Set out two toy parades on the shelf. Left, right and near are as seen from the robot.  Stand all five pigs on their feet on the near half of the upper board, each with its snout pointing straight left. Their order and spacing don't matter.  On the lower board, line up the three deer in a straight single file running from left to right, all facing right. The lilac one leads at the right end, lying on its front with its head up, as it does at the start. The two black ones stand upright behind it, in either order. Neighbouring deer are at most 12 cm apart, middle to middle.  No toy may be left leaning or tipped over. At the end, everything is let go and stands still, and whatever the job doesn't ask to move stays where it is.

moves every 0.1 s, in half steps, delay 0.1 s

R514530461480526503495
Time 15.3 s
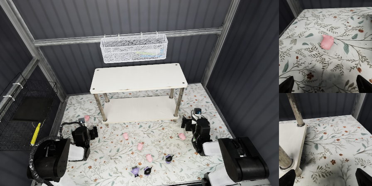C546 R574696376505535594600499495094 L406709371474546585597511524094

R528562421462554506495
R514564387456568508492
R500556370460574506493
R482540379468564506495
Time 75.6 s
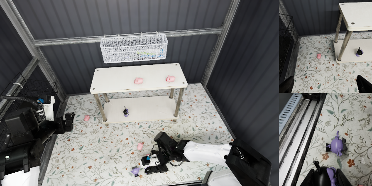C546 R498705305431568475467501594035 L412627340504549587600501495094

R496470502
R494470504
R492472504
R494474504504498506500
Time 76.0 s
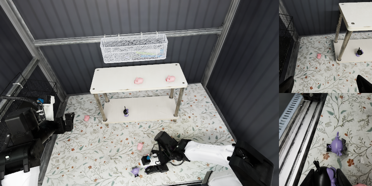C546 R498704305431568475467502594035 L412627340504549587600501495094

R494476502
R494476502
R494476502504498506500
R494478502
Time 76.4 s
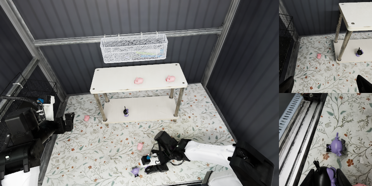C546 R498703305431568475467501594035 L412627340504549587600501495094

R496486502
R498496498
hold
hold
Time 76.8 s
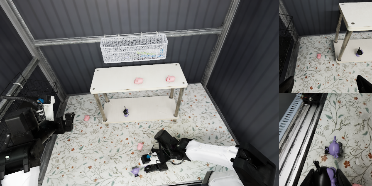C546 R497700306430567476467499594035 L412627340504549587600501495094

R506500508496512496500
R511502521494524490500
R516496537496540490500
R520494549498550490500
R519492561500558492500
R519498567500562490500
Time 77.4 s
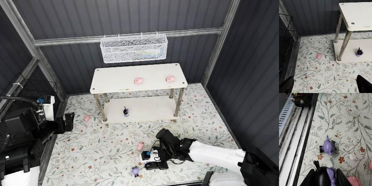C546 R498697310428568486480500598035 L412627340504549587600501495094

R512502573500564492500
R506498578500566494500
R498490584502566498500
R494482588506566500500
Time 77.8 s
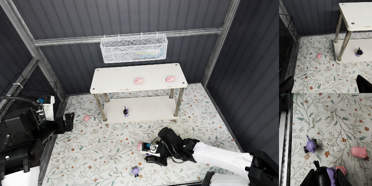C546 R500696319430571505508500600035 L412627340504549587600501495094

R488474592508566502500
R483468595510566502500
R483470597508566502500
R487472597508566502500
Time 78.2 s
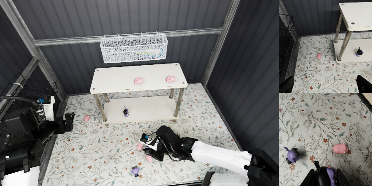C546 R500694329435572525535499594035 L412627340504549587600501495094

R489472596508566504500
R491472594508566504500
R491470594510566504500
R493470594510566504500
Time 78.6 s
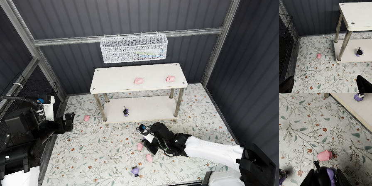C546 R498691340445573541558498581035 L412627340504549587600501495094

R497474594510566504500
R502478592510566504500
R506482590508566502500
R508484588510566502500
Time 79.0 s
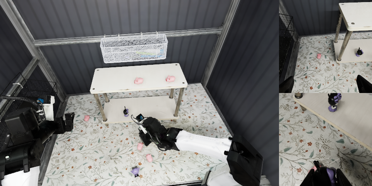C546 R496687351458571556578497563035 L412627340504549587600501495094

R510484587510566502500
R514486583510566500500
R516488581510566500500
R518490581510566500500
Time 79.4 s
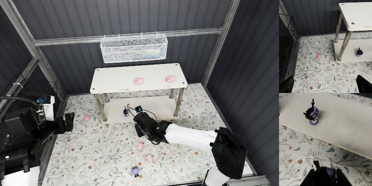C546 R495685362474570566592497540035 L412627340504549587600501495094

R520498583510566502500
R520504583510566502500
R520514591508562502500
R519520597508560502500
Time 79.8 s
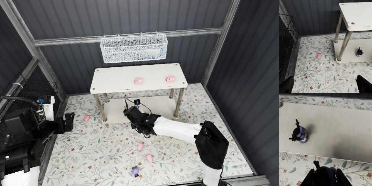C546 R493684373489569572599499516035 L412627340504549587600501495094

R524520575508548500500
R525526565508540498500
R523528555508532496500
R517528559510530496500
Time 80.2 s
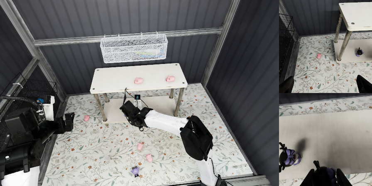C546 R492687383501569573600501497035 L412627340504549587600501495094

R517528555510526496500
R522520541508522494500
R525518531508518494500
R527518525508516492500
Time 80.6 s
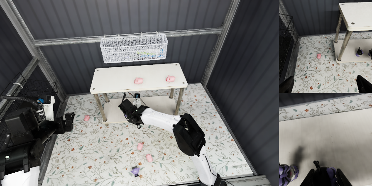C546 R492691389506569572600502490035 L412627340504549587600501495094

R527522521506516492500
R527526521506516490500
R525528521506514490500
R525524521506514490500
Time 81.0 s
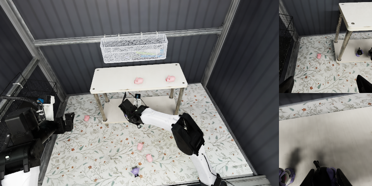C546 R493693390507569572599501489035 L412627340504549587600501495094

R527522521508514492500
R525516521508514492500
R523512521508512492500
R521510519508512492500
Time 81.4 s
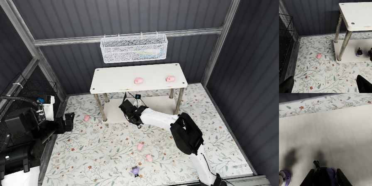C546 R494695390509570571599500488035 L412627340504549587600501495094

R521510517508512494500
R521508517510512494500
R521508517510512494500
R517508515508510494500
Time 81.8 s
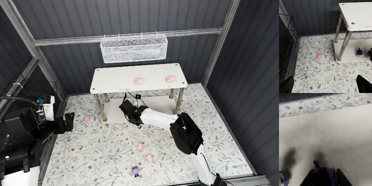C546 R494696391510569571599500487035 L412627340504549587600501495094

R514508511506508494500
R510506504504504496500
R504500502
hold
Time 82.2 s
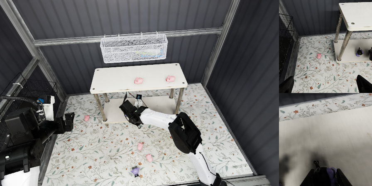C546 R496696393514566573599498483035 L412627340504549587600501495094

R502502496
R502504496
R502502496
hold
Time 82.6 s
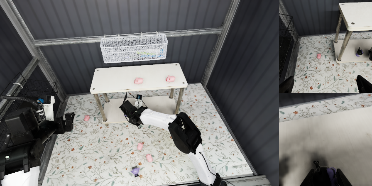C546 R496697393515566574598498483035 L412627340504549587600501495094

hold
R500500498498500500537
R500500498498500500537
R500500498498500500522
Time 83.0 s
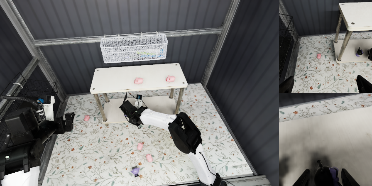C546 R496697393515566574598498482060 L412627340504549587600501495094

hold
hold
hold
R503494488498502500500
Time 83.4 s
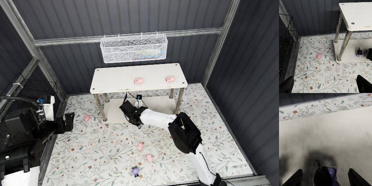C546 R497697392515566573598497483071 L412627340504549587600501495094

R507490480496504498500
R506478466
R502466456498504498500
R482442451502496502500
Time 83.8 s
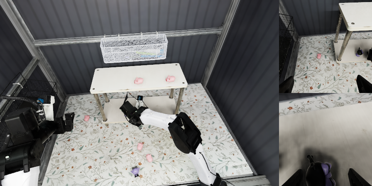C546 R498698390518569571598494481071 L412627340504549587600501495094

R465422446506488504500
R445408439508472510500
R433404433509456512500
R448430423506442508500
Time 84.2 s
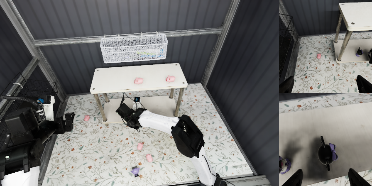C546 R493691382512568572599496488071 L412627340504549587600501495094

R458456420502432506500
R468480420498426502500
R466488420498422504500
R464486422500420506500
